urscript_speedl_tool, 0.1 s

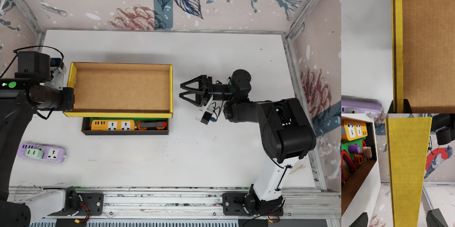R 60 688 368, -100 0 3, 0 -100 -1, 67. L -309 656 312, -1 93 38, 100 1 0, 8. Camera 847, 2 92 38, 100 -2 0

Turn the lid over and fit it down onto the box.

speedl(in_tool([0.000, 0.000, 0.000, 0.00, 0.00, 0.00]), a=5) # right
rq_move(70) # right
speedl(in_tool([0.000, 0.000, 0.000, 0.00, 0.00, 0.00]), a=5) # left
rq_move(255) # left
